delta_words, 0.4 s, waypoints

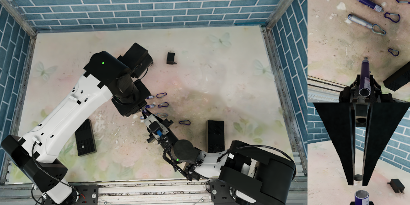R -36 664 206, -62 -4 79, 78 -21 60, 12. L -54 624 212, 23 97 -5, 80 -16 58, 7. Camera 828, -1 94 34, 100 2 0

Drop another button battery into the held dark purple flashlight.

R right 0 close 12 L right 8 near 2 ccw 1 tipright 2 close 7
